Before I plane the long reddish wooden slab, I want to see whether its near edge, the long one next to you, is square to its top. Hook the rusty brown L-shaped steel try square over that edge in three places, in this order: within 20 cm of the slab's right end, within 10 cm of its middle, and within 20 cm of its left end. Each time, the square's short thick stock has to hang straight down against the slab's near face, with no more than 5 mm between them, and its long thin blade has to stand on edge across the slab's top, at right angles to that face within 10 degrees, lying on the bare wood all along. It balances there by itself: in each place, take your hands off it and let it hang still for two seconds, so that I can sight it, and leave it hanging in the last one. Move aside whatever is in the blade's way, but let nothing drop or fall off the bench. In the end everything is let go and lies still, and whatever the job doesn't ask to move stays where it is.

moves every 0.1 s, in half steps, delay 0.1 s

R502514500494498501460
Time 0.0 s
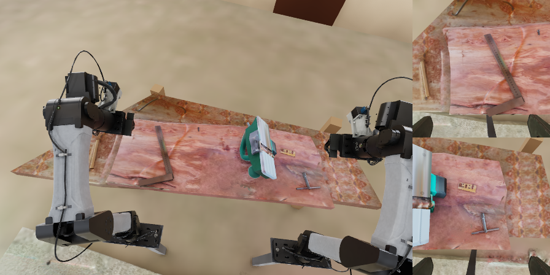C557 R610640338505588547600499492092 L433638354504586550599501489092

R502530502488496500460
R504572501476492501474
R508608501466486501491
R512638502458482500500
R516652502453480498500
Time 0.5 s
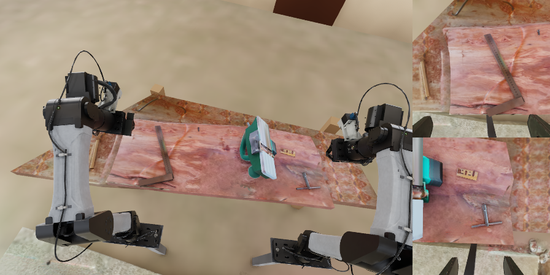C557 R610653338501594534600501495045 L433638354504586550599501489092

R516660498453478496500
R516660498455478496500
R514648496465482497500
R510636499475484497500
R503598496486488498500
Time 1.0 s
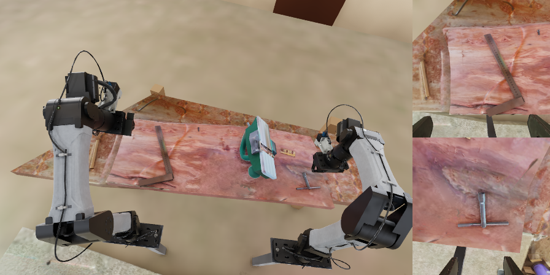C557 R614687338498600504600502504045 L433638354504586550599501489092

R499566496492490497500
R498530498498492498500
R498514502500494498500
R498506502
R498504502
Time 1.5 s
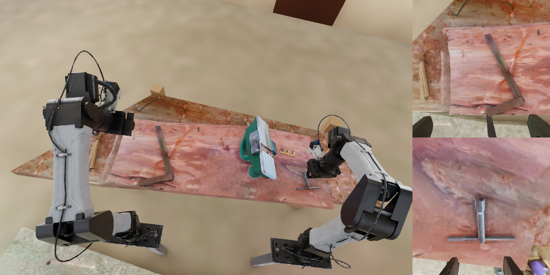C557 R614698337498600500600502507045 L433638354504586550599501489092

R496504503
R496504503
R498504502
hold
hold
hold
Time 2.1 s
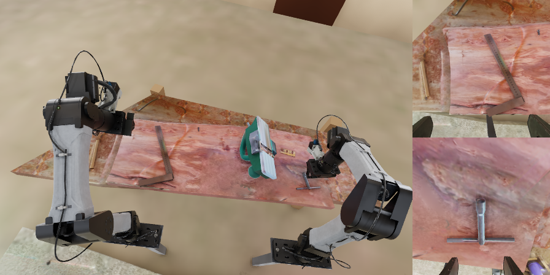C557 R614698338499600500600501509045 L433638354504586550599501489092

hold
hold
R498518498
R497534494
R499558492
R499572494
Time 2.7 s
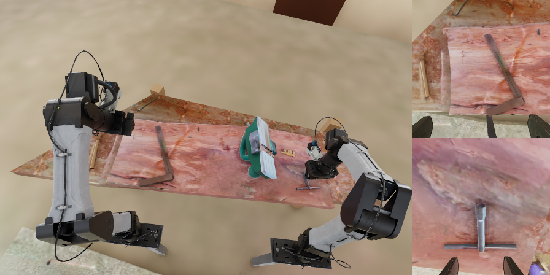C557 R614702338500600501600500509045 L433638354504586550599501489092

R501562496
R499542496
R502518500
R502506500
hold
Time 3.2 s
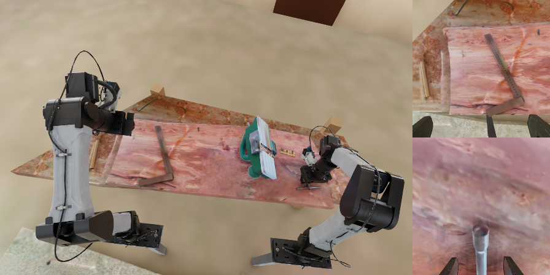C557 R614713338499600500600501509045 L433638354504586550599501489092

hold
hold
R502498500500500500460
R502498500500500500460
R502498500500500500482
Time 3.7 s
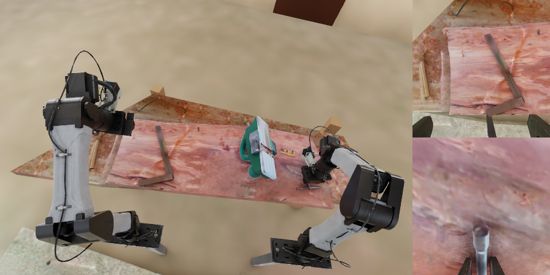C557 R614713337499600499600501509015 L433638354504586550599501489092

R502498500500502500491
R502498500500502500491
R502498500500502500491
R510482501
R518466502
R570450513
R621438530508500497491
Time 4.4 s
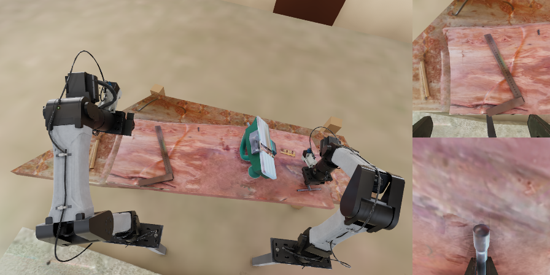C557 R615711335498600496600503509010 L433638354504586550599501489092

R667456538510496497491
R678482531506492497491
R673518523504488497491
R662538523504486497491
R616548519504486497491
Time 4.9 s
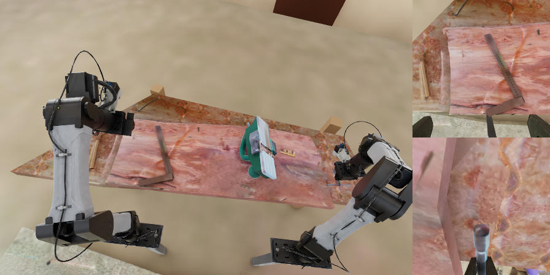C557 R648709340498600498600502504010 L433638354504586550599501489092

R577550518504488497491
R540534515504490497491
R525522519506492497491
R518506516506496497491
R514496516506498497491
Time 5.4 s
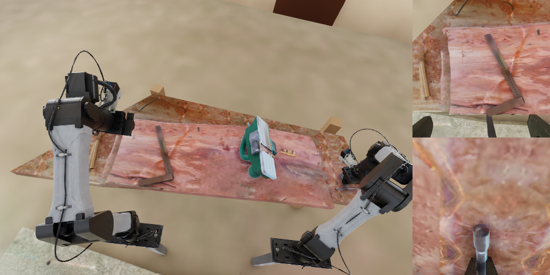C557 R660719340498600497600503509010 L433638354504586550599501489092

R512496515
R512496515
R512496515
R512496515
R510496511
R505496507
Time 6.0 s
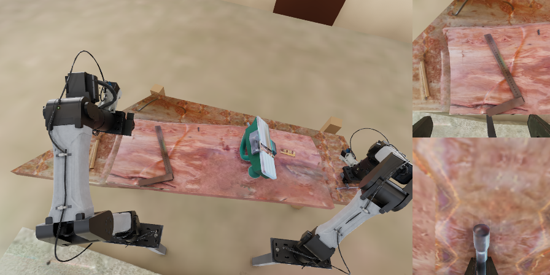C557 R661719341499600498600502510010 L433638354504586550599501489092

R503496506
R501498504
R501498504
hold
hold
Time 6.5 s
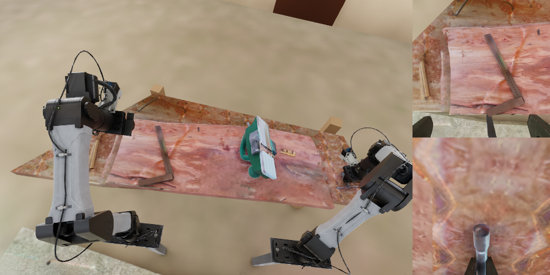C557 R662719342499600498600501510010 L433638354504586550599501489092

hold
hold
R498500500500500500540 L502508498498508500470
R500500498500500500540 L505514495496514503470
R500500498500500500530 L516552482493536505486
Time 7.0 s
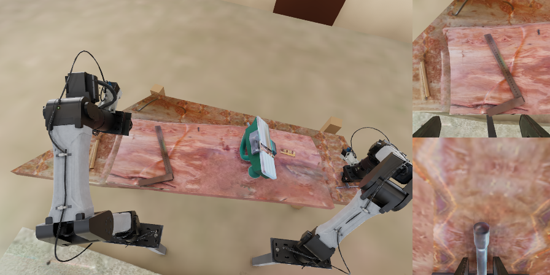C557 R661719342499600499600501510037 L433638354504586550599502488070

R500500498500500500506 L526586470487554506500
R498486498 L537612459485576508500
R498472498 L545620456487588510500
R492432497 L546622453489596510500
R487396494 L549620455489600510500
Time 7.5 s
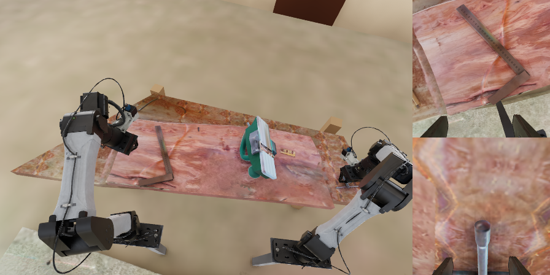C557 R661718341498600498599503510054 L437659347515593533589502454063

R464364487505500495500 L549618455489602508500
R445342481511500490500 L550618455489602508500
R415356467511502490500 L549616457489596506500
R387382457507502493500 L547614459488590504500
R374424444 L536588469492566501500
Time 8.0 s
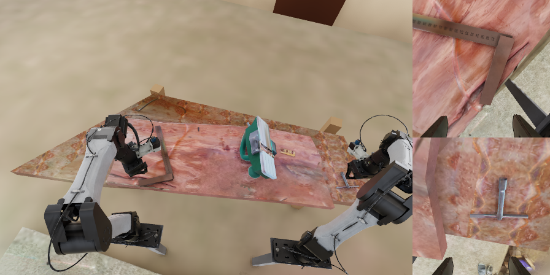C557 R651693336499600499599501510054 L445685338523597510548498412063

R379448443 L525562476496544501500
R407468454 L515532488500524500500
R430480463 L509516493500514498500
R458492475 L507510495500508498500
R473500481 L507508495498506498500
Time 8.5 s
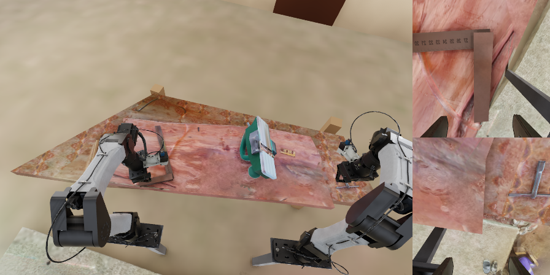C557 R634683328500600501599500511054 L448694335523597503527497404063

R480502485 L507508495
R482502484 L505508495
R482502486 L505506495
R482500486 L504504497
R487498490 L504502499
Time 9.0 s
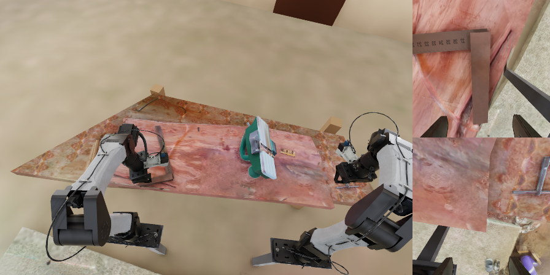C557 R632683327499600500600501509054 L448695335523597502525496403063

R491498493
R496500497
hold
hold
hold
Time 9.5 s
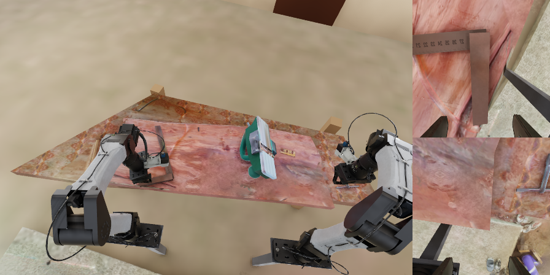C557 R631683326499600500600501509054 L448695335523597501525495403063

L508518499
L512538496
L520568495500500500500
L526588497
L522576495496496501500
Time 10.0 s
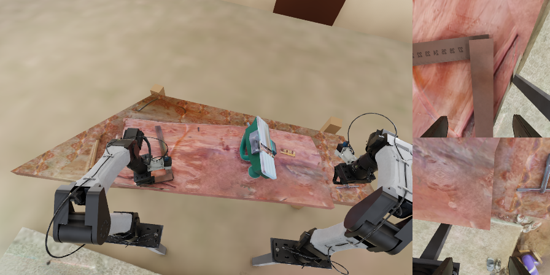C557 R631683326499600499600501509054 L451703336524597504521499402063

L513552494492492501500
L506522499496492501500
L500508502498492500500
L498502500498494500500
L498500500498494500500
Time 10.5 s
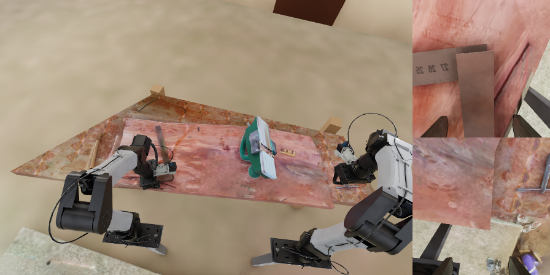C557 R631683326499600499600501509054 L454712335524597502521497402063

L498500500498494500500
hold
hold
L498498500500496502460
L498498500500498502460
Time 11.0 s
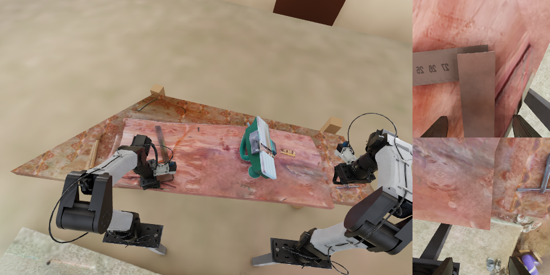C557 R631683326499600499600501509054 L454712335524597502523497403052

L498500500500498502460
L498500500500500502475
L498500500500500502475
L498500500500500502475
R485496496 L508486497
R469490494 L520474495
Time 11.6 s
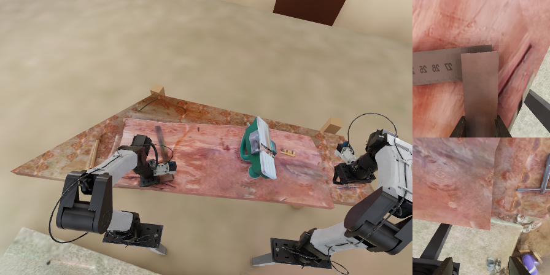C557 R630683326499600499600501509054 L454712335524597502524496403026

R426476488503498510500 L563456488504500497490
R393464482506496517500 L603440484509502491490
R358458481513496535500 L641428485519502477490
R340456483515496549500 L660420489527500464490
R328456483516494562500 L672416489530500452490
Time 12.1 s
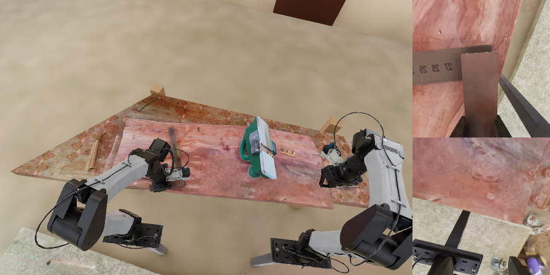C557 R611677321489599499598511515054 L471706328525597503516499401026

R321456486518494572500 L675416479527500446490
R314450482517492580500 L669420469525502444490
R312444481516490587500 L663426464525504446490
R322448479513492583500 L653432466526504450490
R334450480510494577500 L649436470526504454490
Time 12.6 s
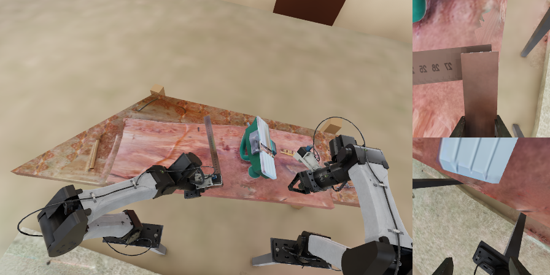C557 R576670315449586503583548528054 L509691323561577520509518402026

R380464490503498556500 L638446476523502461490
R422476490495504537500 L629452481522500467490
R460486499491506523500 L600452495519496477490
R480488501494506515500 L579444506516494482490
R488490504497504510500 L550442515512492484490
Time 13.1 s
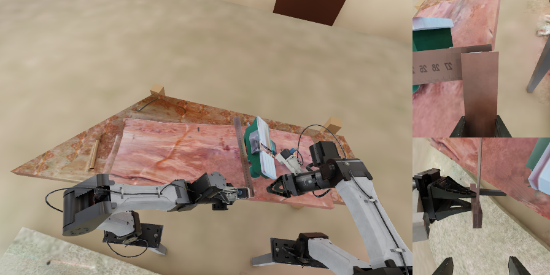C557 R558667312428570504567567532054 L535687314577560522506527404026

R491492505501502508500 L533446520512494486490
R493492505501500506500 L523452519510494487490
R493492505503500506500 L522454515511496489490
R494492503 L522454513509498489490
R496494503 L522454513509498489490
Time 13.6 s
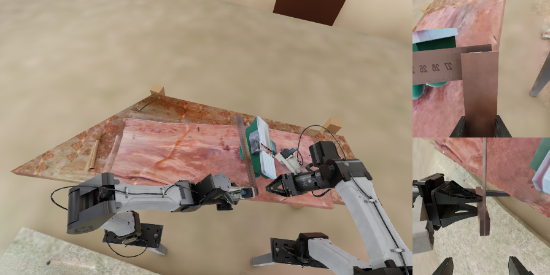C557 R557666313427568505566569530054 L537685315577559525509529405026

R498496502 L518462512507500489490
L511478507505500493490
L504490503
L501494504
L500496502
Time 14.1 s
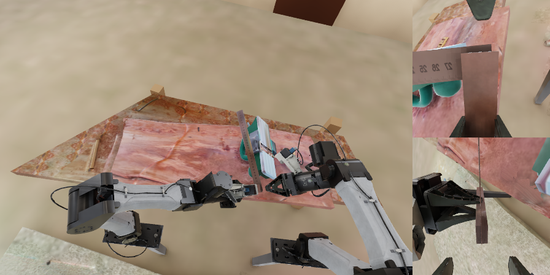C557 R557666313426567505565570531054 L540681316580554527511531405025

hold
hold
hold
R492506503
R482514504500498500500
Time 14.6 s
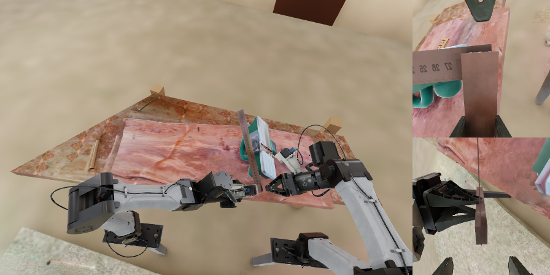C557 R557666313426567505565569531054 L540681316580554527511531406025

R464536503496498501500
R452554500492498501500
R457552494488502500500
R473544492485506496500
R491530493487508494500
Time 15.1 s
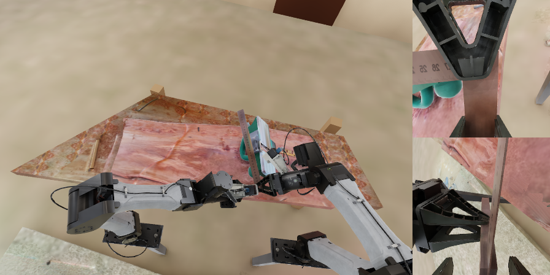C557 R547671315423564504560570538054 L540680316580554527511531406025

R501522496491508493500
R506516499493506495500
R508516499495504495500
R508514499497504494500
R508514499497504494500
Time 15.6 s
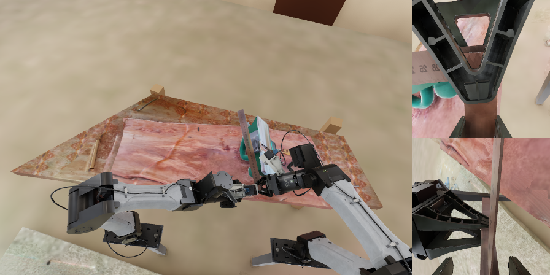C557 R546673315424564503561571534054 L540680316580554527511531406025

R506512499497502494500
R504508499
R504504499
hold
hold
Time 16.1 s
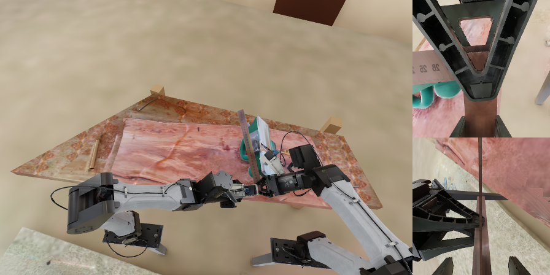C557 R547674315425566504563570533054 L540680316580554527511531406025

R502502498500500500460
R500502500500500500460
R500500500500500500468
R500500502500500500485
R502500502502500500487
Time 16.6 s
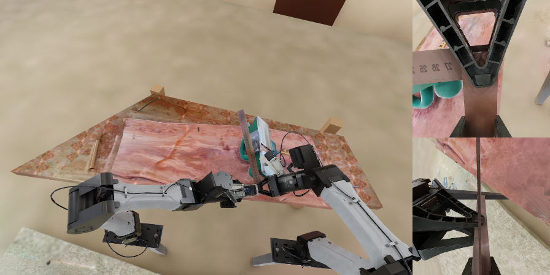C557 R547674314425566503563570533014 L540680316580554527511531406025

R502500502502500500487
R500500502502500500487
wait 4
L500500500500500500537
L500500500500500500537
L500502500500500502527
R496490501 L498510498
R494488499501498506490 L498510500
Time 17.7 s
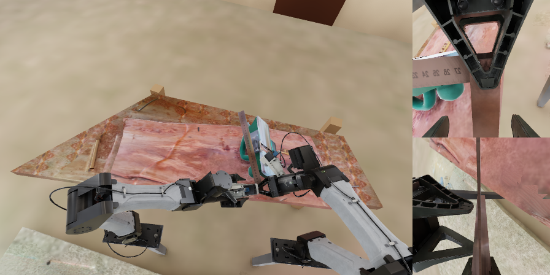C557 R548676314427568504566568532014 L541679316581552528512532406061

R494488499501498506490 L498510500
R494488499 L500508500
R494488499 L489498495
R494490499 L477490493
R504482499 L452480490496492501500
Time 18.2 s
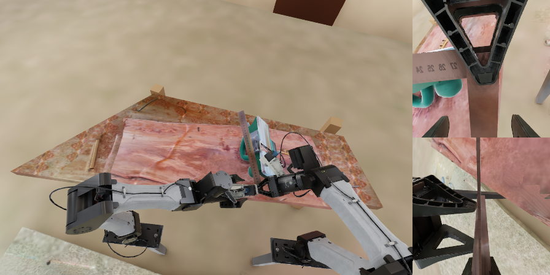C557 R547676314426567503565569532014 L539680316579555527511531406061

R514474500 L434474487494486499500
R542456494498506484490 L408498488482462504500
R562438496500514470490 L392524490469442508500
R593452490501522447490 L385536499461424509500
R622478480499528430490 L382534508459412508500
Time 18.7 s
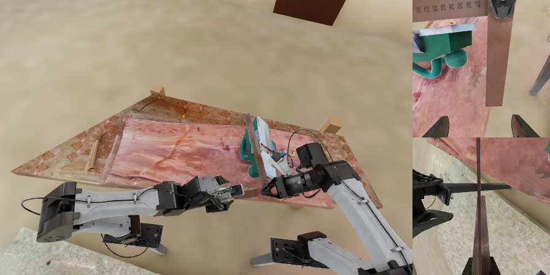C557 R554669310431573500571567523014 L523676312571561535524525406061

R649524470493530418490 L386530511458406504500
R665558470490532413490 L393522512460402499500
R672588473489528415490 L401508511463400495500
R675614467483526420490 L406498508465400493500
R673630469480520428490 L404498505464400491500
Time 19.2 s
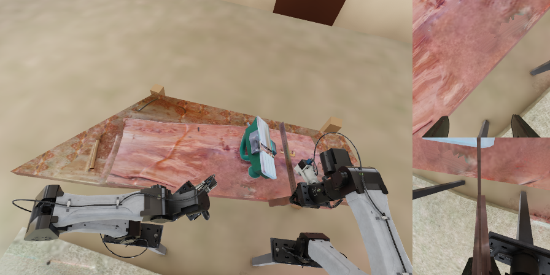C557 R576672304464593507593536503014 L500684311539580546563513424061

R668632474479514436490 L403502501466400490500
R653624480482504454490 L411504498469406492500
R637620482480496470490 L419506495471412492500
R596592481480488483490 L447506493477432491500
R558568480480486488490 L469506494483450492500
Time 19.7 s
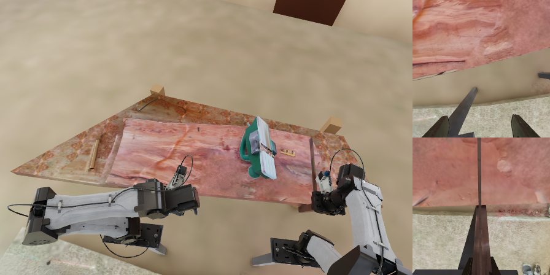C557 R609700306496600506599505485014 L477685310506591541596506473061

R528538480485488492490 L489504495489468493500
R517522480487494494490 L496504497494480497500
R511514476485498494490 L498504498496488499500
R511514476487500494490 L498504500498492500500
R511512478487502494490 L496504501498494500500
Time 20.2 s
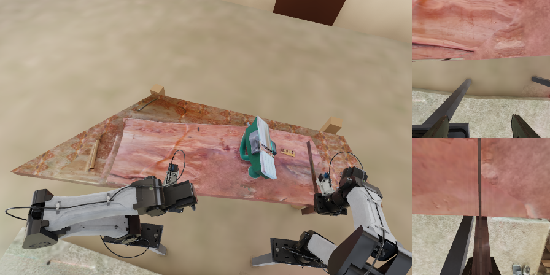C557 R613705306496600504600504492014 L475685309504593537599501487061

R511512478487502494490 L496502501498494500500
R510510481489502493490 L496502501
R506506487491502495490
R503504492
R502500498
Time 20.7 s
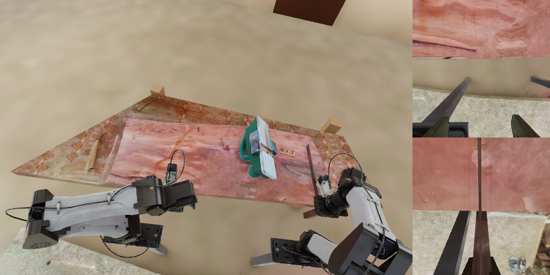C557 R614706304499600499600501492014 L474685309503593536599501490061

hold
hold
hold
hold
R500512514
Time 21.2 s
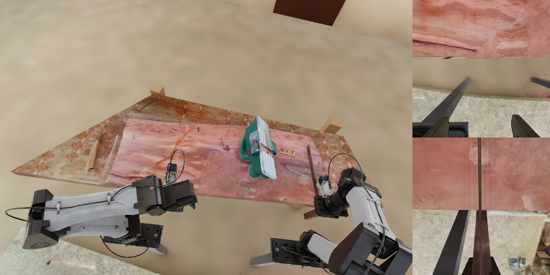C557 R614706303500600498600500491014 L474685309503593536599501490061

R501522526
R503534536
R501540536
R499538524
R495534511
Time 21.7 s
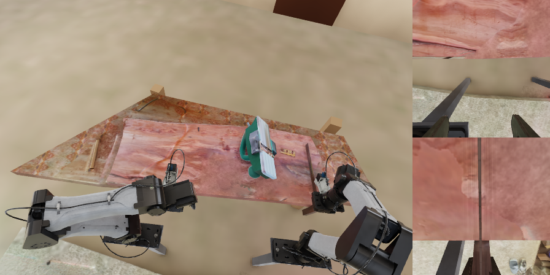C557 R616712309500600498600500490014 L474685309503593536599501490061

R495520509
R495514509
R493508511
R493508511
R495508511
R495508511
R493508511
R493508511
R495508511
R495508511
R493508511
R493508511
R495508511
R495508511502498502539
R493508511502498502539
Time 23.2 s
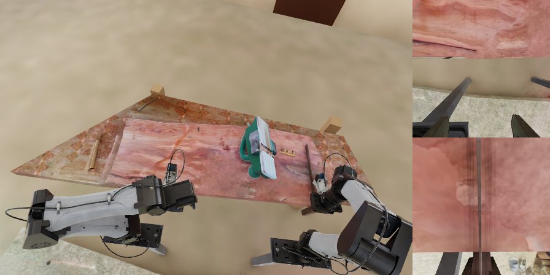C557 R616714309500600497599499490020 L474685309503593536599501490061

R493506505503498504526
R492502501
R494502499
R496502499
hold
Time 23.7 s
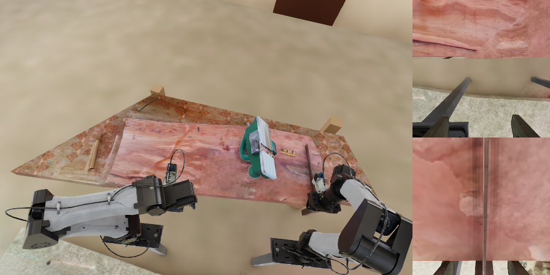C557 R616715310500600498600500490053 L474685309503593536599501490061

R500486498
R501472496
R505438495
R513408504507500495500
R521408521513498492500
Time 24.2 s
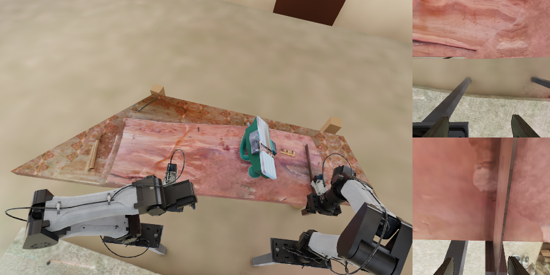C557 R613711306496600494599503490053 L474685309503593536599501490061

R521424523513498492500
R516454516507498495500
R514470512507498495500
R514478512507500495500
R511480511505500495500
